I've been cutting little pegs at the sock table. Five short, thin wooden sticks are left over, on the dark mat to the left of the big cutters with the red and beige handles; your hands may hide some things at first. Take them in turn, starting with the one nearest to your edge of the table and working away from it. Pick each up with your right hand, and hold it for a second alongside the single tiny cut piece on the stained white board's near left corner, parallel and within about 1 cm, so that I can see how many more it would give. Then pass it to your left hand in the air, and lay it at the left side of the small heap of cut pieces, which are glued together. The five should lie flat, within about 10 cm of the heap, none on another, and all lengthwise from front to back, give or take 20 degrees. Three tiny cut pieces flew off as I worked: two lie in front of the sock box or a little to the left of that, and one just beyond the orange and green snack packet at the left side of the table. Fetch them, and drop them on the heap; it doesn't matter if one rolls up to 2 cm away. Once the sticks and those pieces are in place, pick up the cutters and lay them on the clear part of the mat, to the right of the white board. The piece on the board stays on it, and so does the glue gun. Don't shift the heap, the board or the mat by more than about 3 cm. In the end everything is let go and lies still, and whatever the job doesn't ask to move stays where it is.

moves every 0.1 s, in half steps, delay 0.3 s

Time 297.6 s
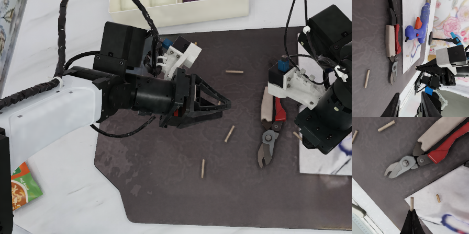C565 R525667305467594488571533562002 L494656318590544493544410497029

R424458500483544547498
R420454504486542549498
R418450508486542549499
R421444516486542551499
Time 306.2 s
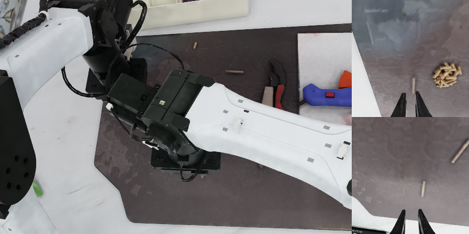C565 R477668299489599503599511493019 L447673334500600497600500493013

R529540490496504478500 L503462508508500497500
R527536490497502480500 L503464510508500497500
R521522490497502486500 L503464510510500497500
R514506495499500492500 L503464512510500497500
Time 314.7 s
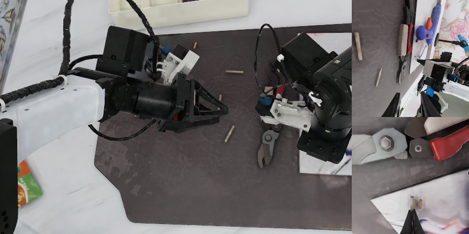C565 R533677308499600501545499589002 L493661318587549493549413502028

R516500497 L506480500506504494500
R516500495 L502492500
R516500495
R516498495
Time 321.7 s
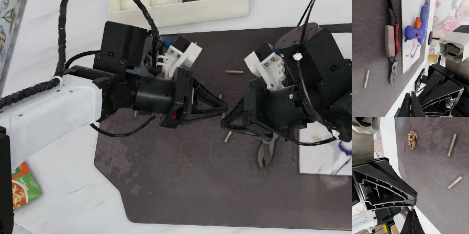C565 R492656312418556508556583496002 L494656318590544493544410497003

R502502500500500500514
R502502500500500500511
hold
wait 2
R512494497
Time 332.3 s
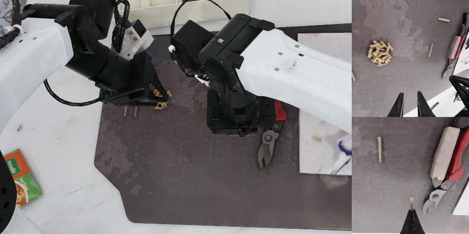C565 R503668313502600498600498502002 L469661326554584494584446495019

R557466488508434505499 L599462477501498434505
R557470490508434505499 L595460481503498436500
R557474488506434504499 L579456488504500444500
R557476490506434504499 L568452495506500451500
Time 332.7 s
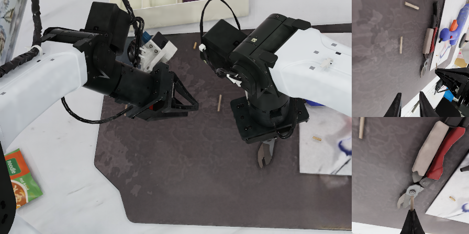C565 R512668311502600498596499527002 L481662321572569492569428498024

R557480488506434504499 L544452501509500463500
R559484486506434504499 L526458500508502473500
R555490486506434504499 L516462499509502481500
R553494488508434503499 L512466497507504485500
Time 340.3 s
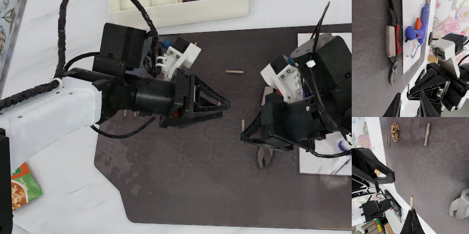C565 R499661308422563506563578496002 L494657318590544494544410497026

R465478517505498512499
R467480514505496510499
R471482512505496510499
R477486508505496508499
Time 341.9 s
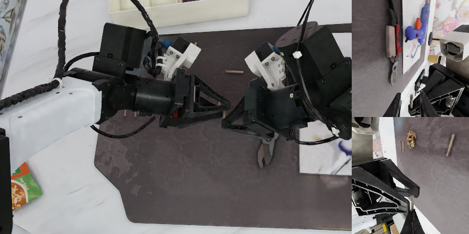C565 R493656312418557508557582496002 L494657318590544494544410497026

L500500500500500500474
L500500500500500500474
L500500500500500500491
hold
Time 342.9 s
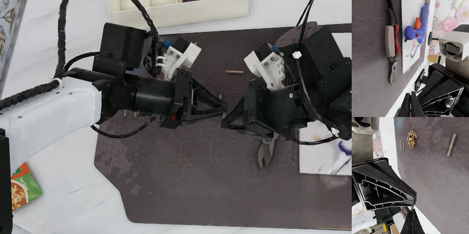C565 R492656312418557507557582496003 L494656318590543494543410497003

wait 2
R514494499
R526484498
R532480498 L485502509498500506499
R536476497 L469502520499500510499
R526482502500500496500 L453504536502502524499
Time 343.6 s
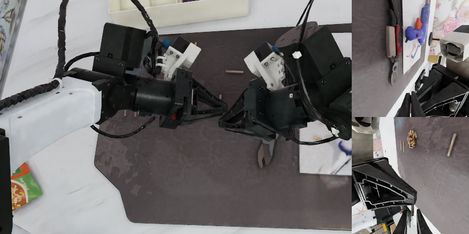C565 R492656312418557507557582496015 L494657318590544494544410497003

R515492507499500490500 L439510545505502536499
R505498512499500484500 L429524539502504548499
R499500520500502478500 L420532530498504556499
R500516522498504472500 L414536526496504560499
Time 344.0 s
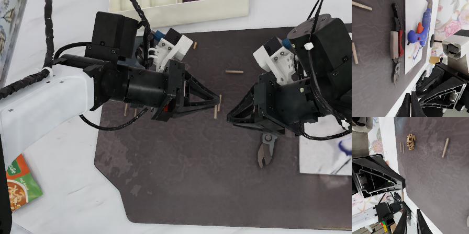C565 R496655313418557507557582495015 L490654323587549496549413496003

R503530518495504466500 L410538527495504563499
R503534514493504462500 L406538529495504563499
R503532512495504460500 L406536531495504565499
R505532512495506460500 L404536531495502565499
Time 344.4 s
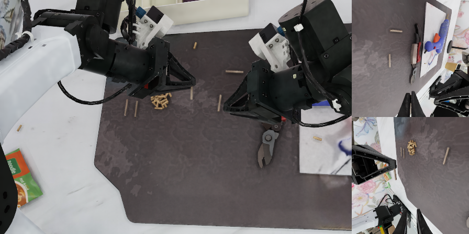C565 R495652318422562509562578496015 L480654332573568499568427494003

R507534512495506460500 L404534531495502565499
R509536511495506460500 L404544531495502565499
R509534511495506458500 L402550531495502565499
R511534509495506458500 L410566527495502565499
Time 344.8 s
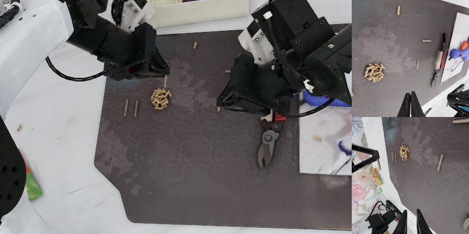C565 R492654321432573509572569494015 L468656339551586501586449493003

R511532509495506458500 L418576526495502565499
R515534507493506458505 L435586519496500556499
R517536507493506458505 L451592516498500548499
R518538505493506458500 L471584510500502532499
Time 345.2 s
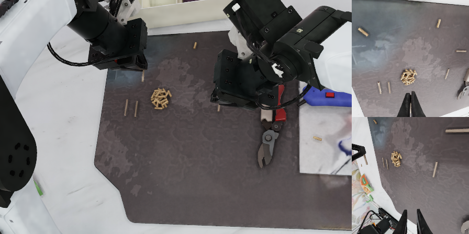C565 R490657324444582510582557492015 L456662345524597502597476493003

R520538503493506458500 L480582503498500522499
R520538501493506456500 L484562501497498514499
R522536498493508456500 L488546501499498510499
R524538496491508457500 L490532499499498508499
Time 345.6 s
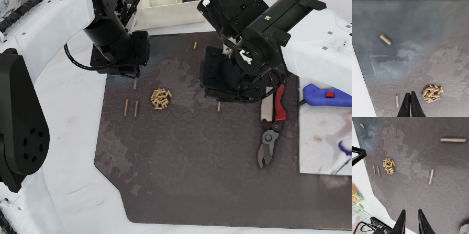C565 R488661328458590510590543490019 L450674347505600501600495492003

R530538494491510455500 L492526495496498506499
R532540494491510455500 L491522493494500506514
R535540489491510455500 L491522491494500506511
R537540485491510457500 L491522491492498507507
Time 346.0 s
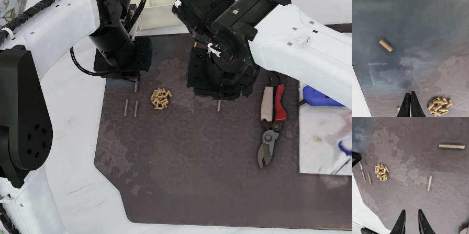C565 R486664330469595509594532490019 L449677348503600503600497492003

R539536483491510457500 L493522490492500507500
R541532483491508461500 L495498492494500504500
R541526483491508465500 L498472494
R545522479492506469500 L500456496
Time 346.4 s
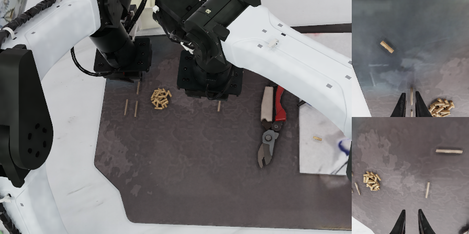C565 R485668332484598509598517487019 L449679348502600502600498492013

R541518481494506472500 L502446502
R539516481494506476500 L502442506
R533516484495504480500 L502444504
R529516486495504482500 L502446502
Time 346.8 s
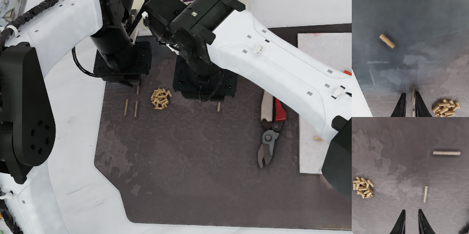C565 R486671332491599508599510486019 L448678347500600498600500492013

R529518486495504482500 L502446502
R529518488497504482500 L502442504506500500500
R527518488497504482500 L503440508508500497500
R527518488497504482500 L503442508508500497500
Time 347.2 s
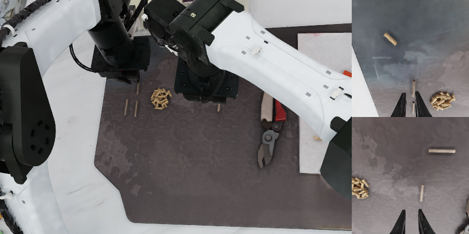C565 R486671332493599507599508485019 L448675347500600497600500492013

R527518486495504482500 L504448506508500497500
R527518486495504484500 L502452506508500497500
R527516488495504484500 L504456506508500497500
R523512488497504486500 L505456508510500497500
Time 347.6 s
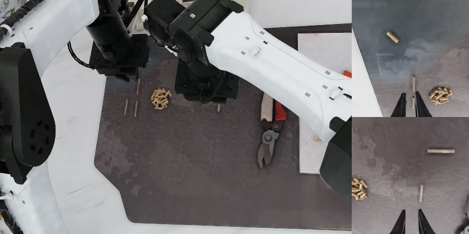C565 R486671332494600508599507485019 L448673347500600496600500492013

R517510491497502488500 L505456508510500497500
R512508493497502492500 L505456508510500497500
R506506496 L505462508510500497500
L502476506
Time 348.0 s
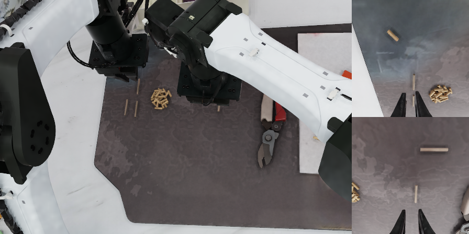C565 R489672331499600507599502484019 L448672346499600496600500492013

R498492504 L500494500
R496492504 L500504498
R496492504 L500506498
R496492504 L500506500
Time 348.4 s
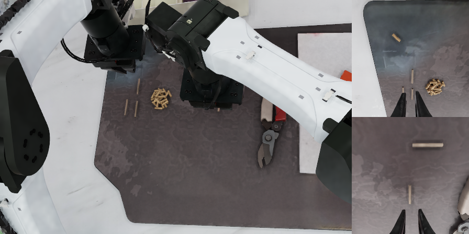C565 R490674329502600505599499483019 L448667348501600501600500492013

R496492504 L500506500
R498496502 L500506500
L500506500
L500506500
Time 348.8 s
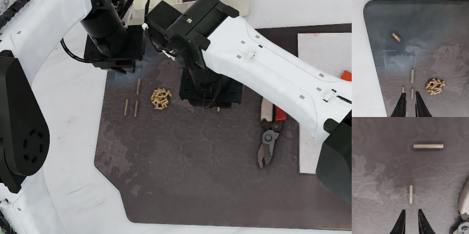C565 R490674330501600506599499483019 L448667348500600501600500492013

L500506500
L500506500
L500506500
L500506500
L500504500
L500504500
L500506500
L500504500
L500504498
L500504498
L500504498
R500510502 L500504498
R498520504 L500504498
R500522502 L500504498
R498514502 L500504498
R498512500
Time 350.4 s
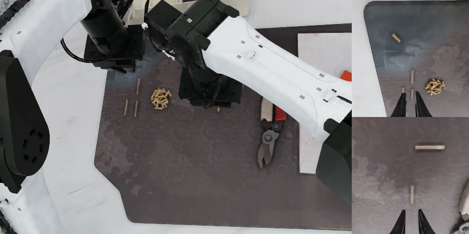C565 R489674330501600506599500483019 L448667348501600501600500492013

R498510500
R500510498
R500504500
R498500502
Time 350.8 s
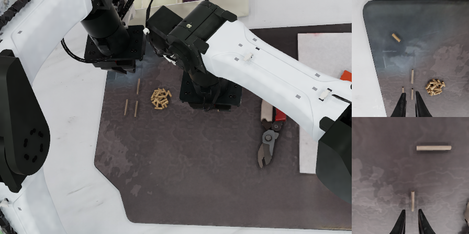C565 R489678330502600505599499483019 L448667348500600501600500492013

R498500502
R498504500
R500508498
R500512498
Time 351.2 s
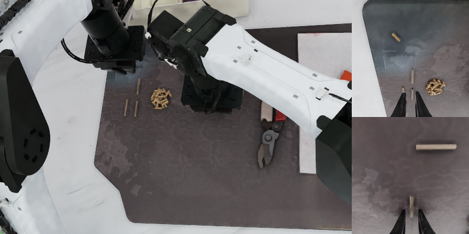C565 R490680330502600505599499483019 L448667348500600501600500492013

R500512498
R500512498
R502512498
R502512498
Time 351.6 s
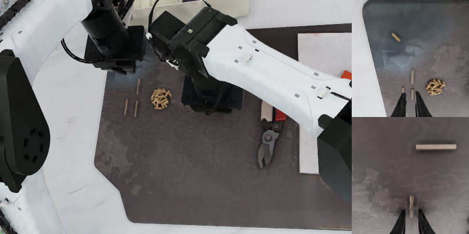C565 R490680330501600506599500483019 L448667348500600501600500492013

R502510500
R500510498
R500510498
R500510498
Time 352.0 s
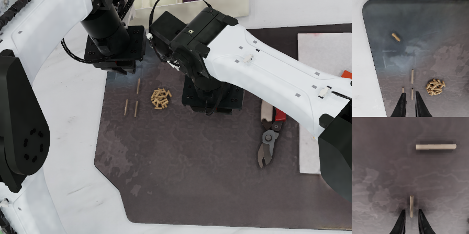C565 R490680330501600506599500483019 L448667348500600501600500492013

R502510500
R500506500500500500490
R500500500500500500490
R500500498498500500491
R500500498
R500500498
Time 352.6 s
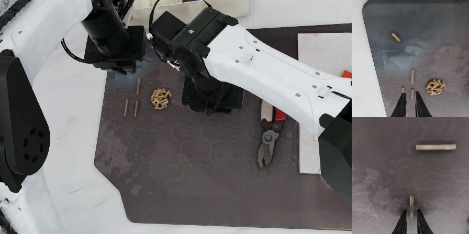C565 R490680330501600506599500483010 L448667348500600501600500492013

hold
hold
hold
R500500498498500498496
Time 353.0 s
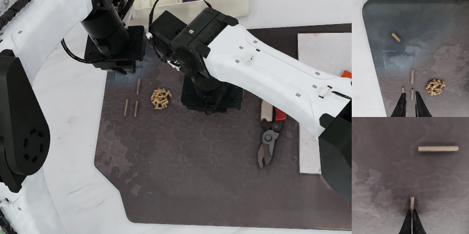C565 R489680330500600507599501483004 L448667348500600501600500492013

hold
hold
hold
hold
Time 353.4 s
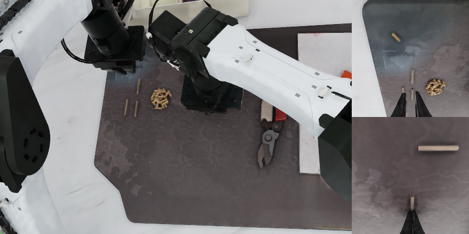C565 R489680330500600506599501483002 L448667348500600501600500492013

R500480498500496500499
R502458498500492500499
R510436495502478500499 L512494493499500492500
R517424491502462498499 L525490484499500482500
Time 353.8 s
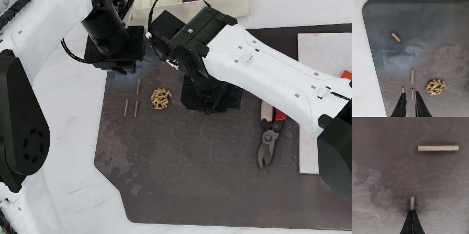C565 R489680330501600506599500483002 L448667348500600501600500492013

R539426479500452496499 L544480473498500468500
R548412474502444500499 L560466467499500458500
R562412471506442506499 L574446464502500450505
R561418479511440511499 L582434466506500443505
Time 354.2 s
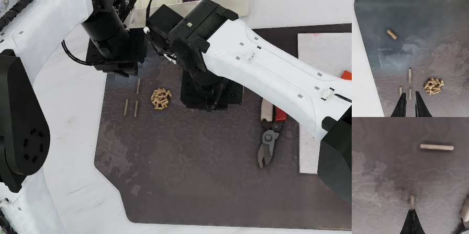C565 R490676329502600504600499493002 L450669346504600498600496492013

R557440482513440513499 L586434464506498439505
R551460486513438513499 L589440461505498437500
R553476482511438511499 L593446459503500436500
R555478482511436511499 L595446461503500436500
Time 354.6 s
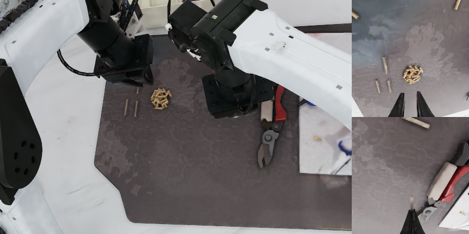C565 R503667321503600501598497522002 L460665338529596495596471494018

R557476482513436511499 L597446463505500433500
R555474482513436511499 L600446464507500433500
R557476480513436511499 L600448464507500431506
R556482478513436511499 L600448468507500431506
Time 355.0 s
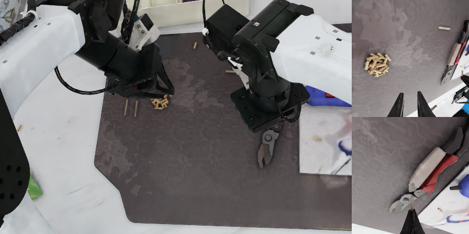C565 R513668316502600500590498544002 L470664331550586492586450496019

R558492476511436509499 L594448475509500431505
R555498478511438509499 L589446479509500435500
R533496489511452509499 L568444495512500449500
R524506494511456509499 L554442504513500457500
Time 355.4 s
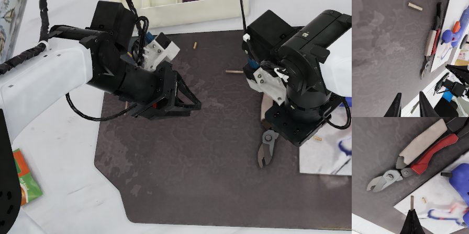C565 R525667311500600501574499567002 L482663322571569490570428500024

R516512497509458509499 L545442507515500463500
R518514495509464507499 L538446501514502467500
R510514499509472507499 L530450502512504475500
R500510504509480507499 L523450508512504479500
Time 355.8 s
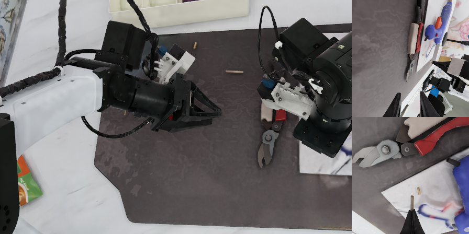C565 R532670307499600501557500582002 L490663318583555492555417503026

R496508506509486507499 L517454507513504483500
R496508506509490507499 L512458503511504485500
R500506502506492506499 L512460501511504487500
R500506502504494506499 L510462501509504487500
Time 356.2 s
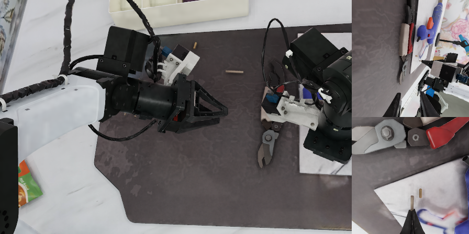C565 R534674307498600501547500588002 L493662318587549493549413502026

R500504504504496506499 L510466501509504489500
R502506504504496504499 L506480500506504494500
R502508502 L504490500
R502508500
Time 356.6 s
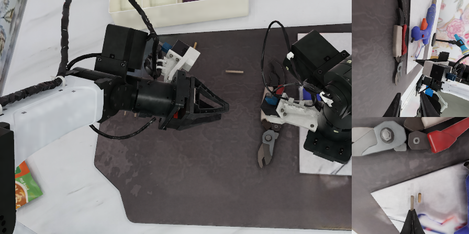C565 R534675308497600503545499589002 L494658319589545494545411499026

R504508500
R506510498
R506512498
R506510498
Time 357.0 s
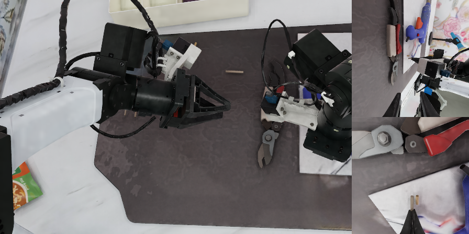C565 R534676308496600504544498590002 L494657318590544493544410498026

R504508498
R504508496
R504506496
R504506496
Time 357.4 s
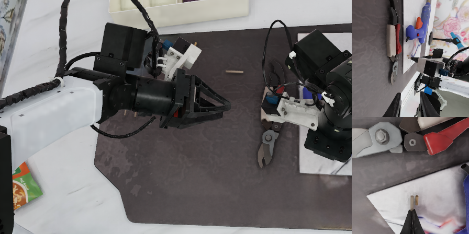C565 R534676308496600504544499590002 L494657318590544493544410498026

R504504496
hold
hold
R498496500
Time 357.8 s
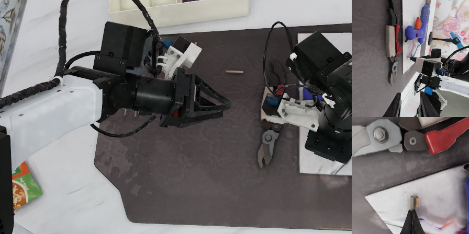C565 R535677308496600503544499590002 L494656318590544493544410497026

R498496500
R498496500
R498496500
R500496500
